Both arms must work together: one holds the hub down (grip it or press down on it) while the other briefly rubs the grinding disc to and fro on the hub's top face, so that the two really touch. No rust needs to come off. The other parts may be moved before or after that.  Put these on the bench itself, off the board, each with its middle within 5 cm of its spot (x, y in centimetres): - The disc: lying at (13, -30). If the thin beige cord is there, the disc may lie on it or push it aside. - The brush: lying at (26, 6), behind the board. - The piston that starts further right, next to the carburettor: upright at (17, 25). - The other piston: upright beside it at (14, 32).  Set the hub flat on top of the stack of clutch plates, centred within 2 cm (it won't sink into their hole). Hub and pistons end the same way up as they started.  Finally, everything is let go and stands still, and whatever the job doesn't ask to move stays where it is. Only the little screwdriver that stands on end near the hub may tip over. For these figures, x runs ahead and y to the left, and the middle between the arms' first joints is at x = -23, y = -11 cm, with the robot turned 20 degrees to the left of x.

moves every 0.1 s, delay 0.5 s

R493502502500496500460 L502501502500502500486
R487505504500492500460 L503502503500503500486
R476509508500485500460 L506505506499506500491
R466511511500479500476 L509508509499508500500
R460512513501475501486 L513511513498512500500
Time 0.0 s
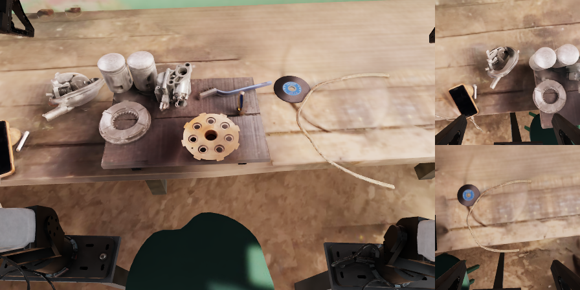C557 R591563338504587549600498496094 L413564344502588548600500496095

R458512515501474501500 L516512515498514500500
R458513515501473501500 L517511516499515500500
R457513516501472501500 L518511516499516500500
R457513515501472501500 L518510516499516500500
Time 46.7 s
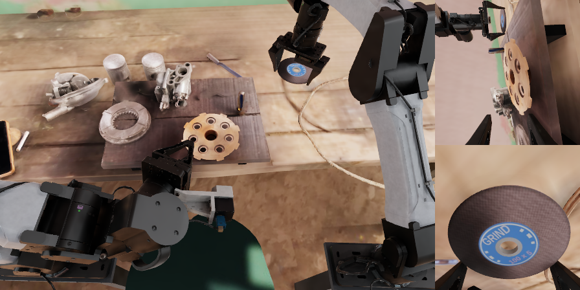C557 R547627385497600495583500445093 L486603311538527589485596477041

L499495499504497495500
L499496500504497495500
L498496500503497496500
L497495500502497496500
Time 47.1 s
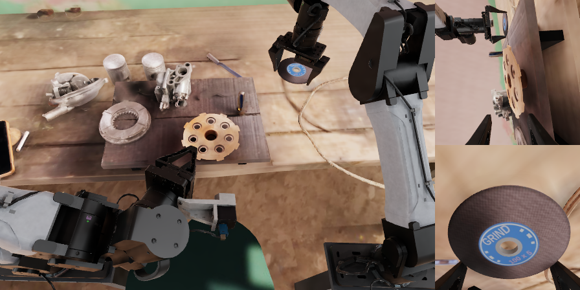C557 R547627385497600495583500445093 L487605310538524589486597480041

L498492500502497496500
L497492500502497496500
L497492500502497496500
L497493500502497497500
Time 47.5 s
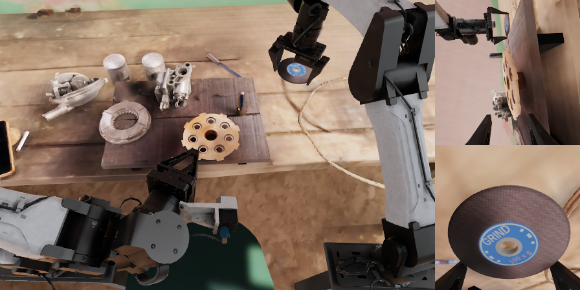C557 R547627385497600495583500445093 L487606310538521590488598482041

L497493500502498497500
L497494500502498497500
L497494500501498497500
L497494500501498497500
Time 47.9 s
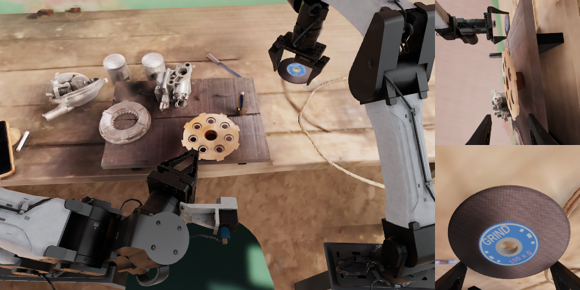C557 R547627385497600495583500445093 L487606310538521590488598482041

L498494500501498497500
L497494500501498497500
L497494500501498497500
L498494500501498497500
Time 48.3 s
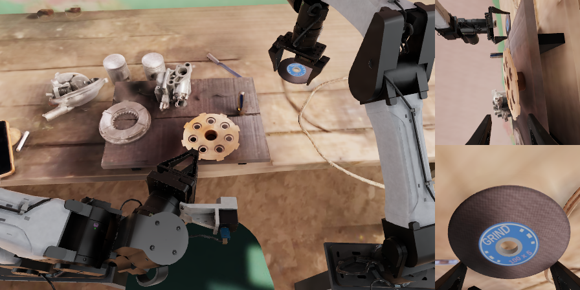C557 R547627385497600495583500445093 L487606310538520590489598483041

L497494500501498497500
R500493498501496500490 L501496505501495497500
R499486496502492501490 L504499509501493497500
R497473493505485502490 L507499516501492497500
R496461490507479502490 L508494523501491495500
R494447490510474504490 L508488522501492492500
R491436493514472505490 L510487517501495492500
R491437490514471505490 L509488509501498494500
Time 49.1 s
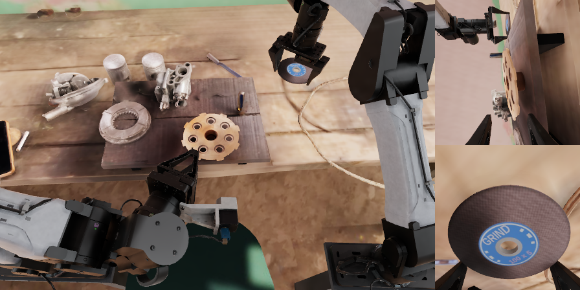C557 R547627385497600495584500446093 L488607310537521590486598483041

R492443486512470504490 L508489504501499495500
R492454482509470504490 L506489502501499495460
R492461479508469504490 L505490501501499495460
R492470476505469504490 L505491501501499496481
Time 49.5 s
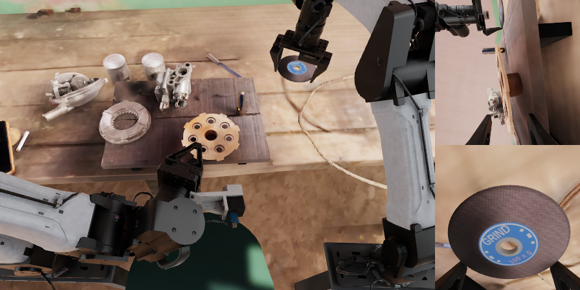C557 R547622383497600497592502460093 L488609316530521593487598482041

R491474475504469504490 L502496500
R490478474503468504490 L502496500
R490482471502468504490 L502496500
R490483468502468504490 L502496500
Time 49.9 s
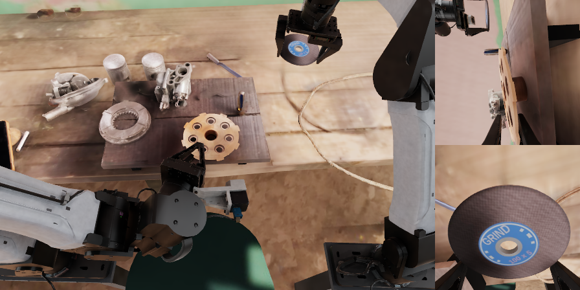C557 R546606379494600506599507489093 L490607318530519594492598483004

R490484468502468504490 L502496500
R489483468503468505490 L503497501
R489484469503468505490 L503498502501499501497
R490485468502468505490 L503499502
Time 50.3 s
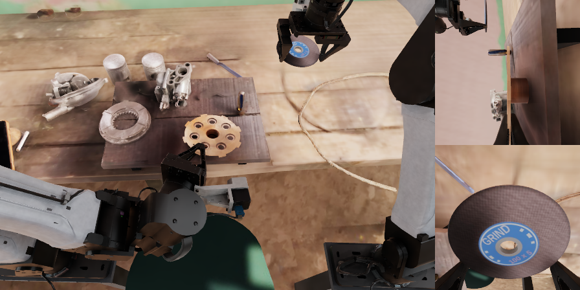C557 R545603373493600504599507513093 L490607318530519594491598483004

R490486469502469505490 L502500502501500502497
R490487468502469505490 L501499502
R491488466501469505490
R491488466501469506490
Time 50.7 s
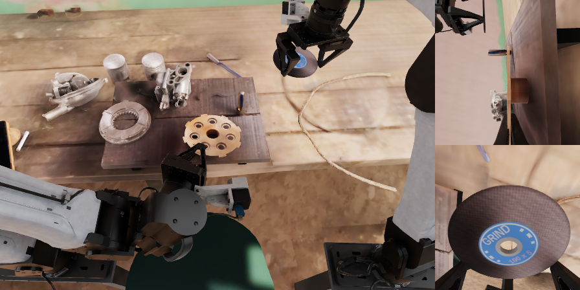C557 R544602363492600499591507540093 L490607318530519594491598483004

R491488466501469506490
R490489466500469505490
R489490467500469505490
R487491468499469505490
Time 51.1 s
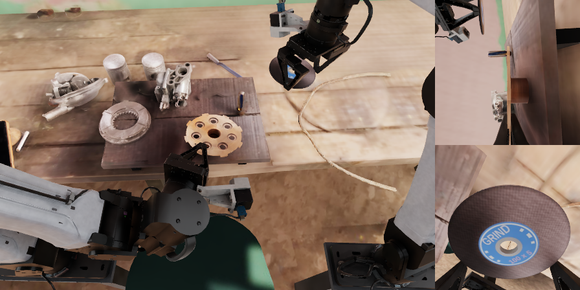C557 R542601354493600495574509567093 L491607318530518594489598484004

R487493468498469504490
R485493470499470505490
R485493471499470505490
R483493473499470505490
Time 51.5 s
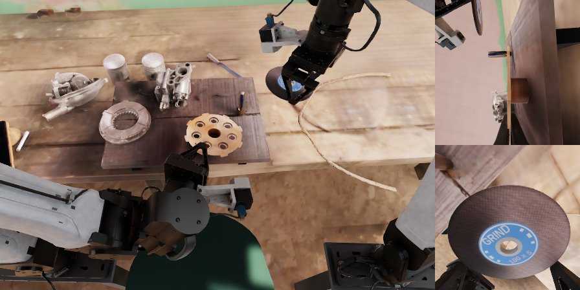C557 R540600346494600492552510585093 L491607318530519594489598484004

R482493475499470506490
R480494477499470506490
R479495478499471506490
R485495482499479505490
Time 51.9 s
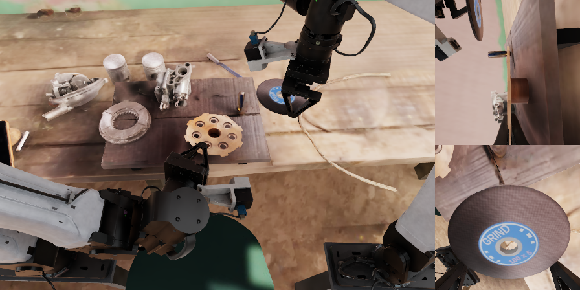C557 R536600340496599489530512595093 L491607318530519594489598484004

R485496485498481505490
R486496488498483505490
R485497488498483505490
R486498489498486504490
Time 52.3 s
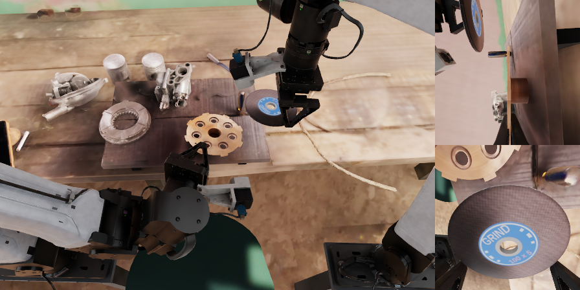C557 R529600335498599488498512599093 L491607318530519594489598484004

R487499490497488503490
R488499491497489503490
R488499491497489503490
R490499490497489503490
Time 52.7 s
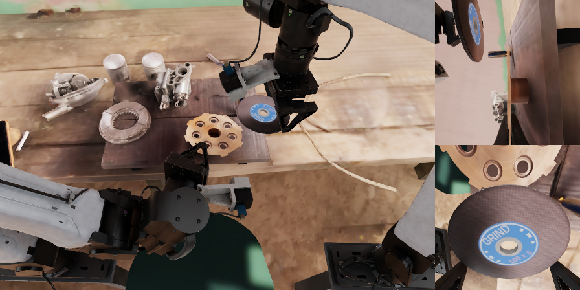C557 R526600333498599488483511598093 L491607318530519594489598484004

R491499490497490503490
R492499491497491503490
R493499491497493503490
R495498492497495503490
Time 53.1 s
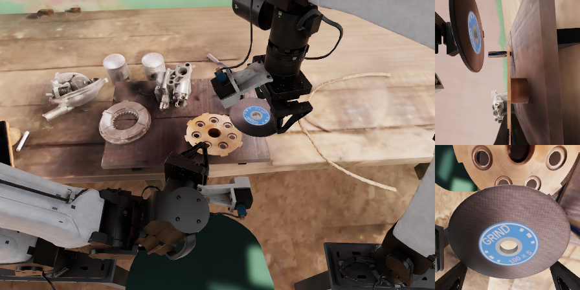C557 R522600332498599488473511596093 L491607318530519594489598484004

R496498492496497503490
R496498493496498502490
R496498493496498502490
R497499493497498502490
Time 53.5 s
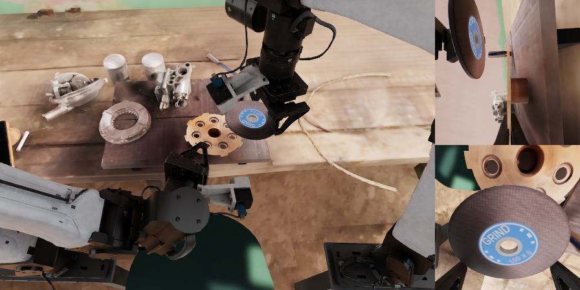C557 R520600331499599488465511593093 L491607318530519594489598484004

R497499492497498502490
R498499492497498503490
R497499492497498503490
R498499492497498502490
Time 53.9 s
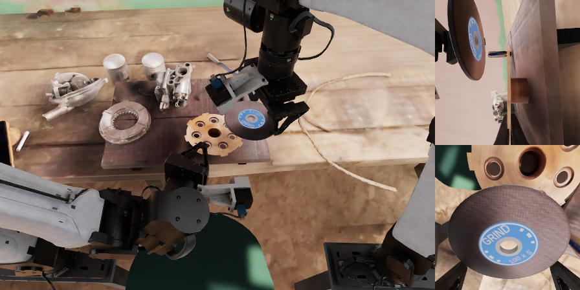C557 R520600331499599488464511593093 L491607318530519594489598484004

R498499492497498502490
R498499492497498503490
R498499492497498503490
R497503489498498499490
R496506487499497496490
R496507487499498496490
R498509488500499495490
R501511490500500494490
R500512491500500493490
R498511491501500494490
R499511492500500495490
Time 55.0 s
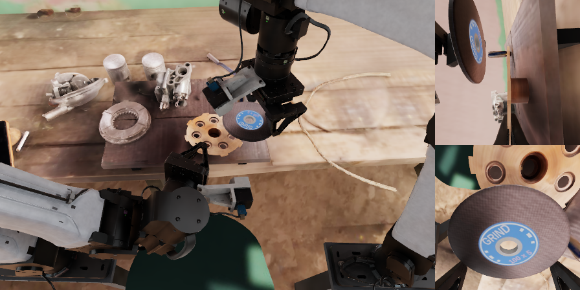C557 R518601330501599489461510592093 L491607318530519594489598484004

R500510493500500495490
R501508494500500497490
R500507494
R500505495
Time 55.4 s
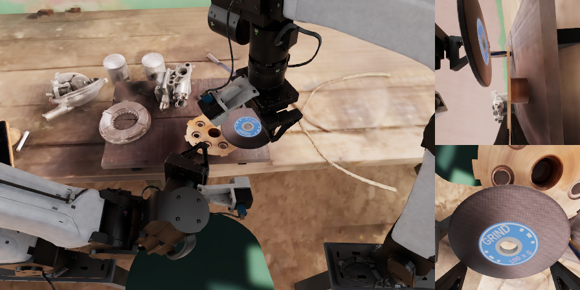C557 R518603328508599491461511592093 L491607318530519594489598484004

R500503495
R500503495
R500503494
R500503494
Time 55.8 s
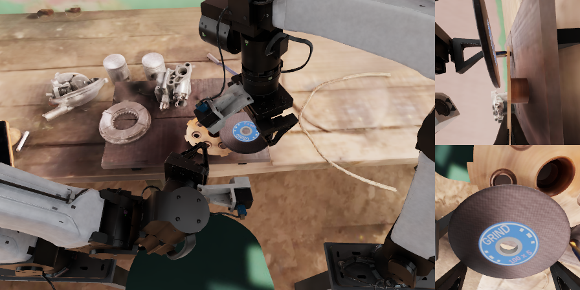C557 R518605327512599493462511592093 L491607318530519594489598484004

R500503494
R500503494
R500503494
R500502495
R499501496
R498499497
R498499497
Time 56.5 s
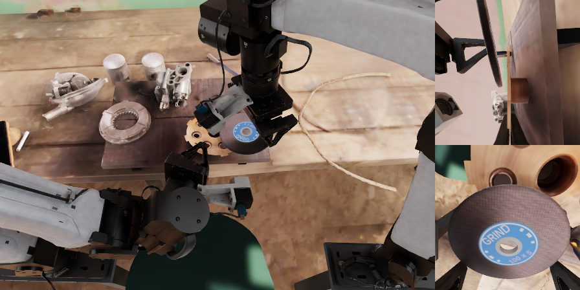C557 R518605328512599494462511592093 L491607318530519594489598484004

R498499497
R498499497
R498499497
R498499497
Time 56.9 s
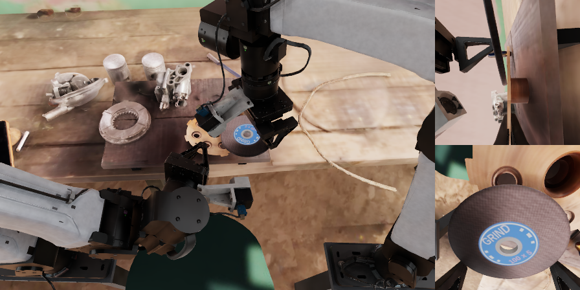C557 R518606327513599493462512592093 L491607318530519594489598484004

R498499497
R499499497
R499499497
R499499498
R495499493
R491499489498500502490
R488499486497500503490
R487500485496501503490
R496500494499501501490
R503501503501501499490
R513501513504500496490
R519500521507499494490
R521500522508499493490
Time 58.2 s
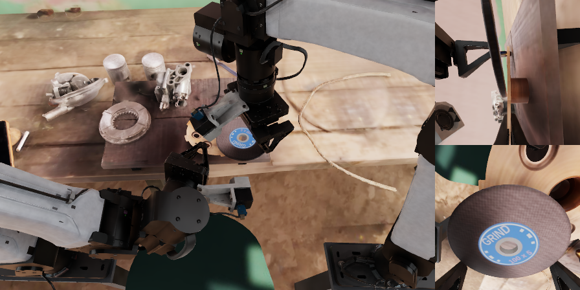C557 R516606324512599491461513591093 L491607318530519594489598484004

R522499523508499492490
R512499512504499496490
R503499502501499499490
R493499491497499503490
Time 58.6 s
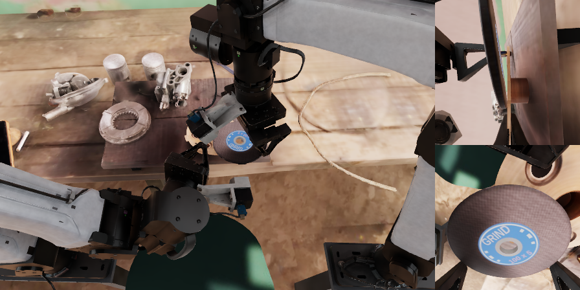C557 R515606323512599491461513591092 L491607318530519594489598484004

R486500483495500505490
R485500482494500506490
R485499482494501505490
R495500493498501502490
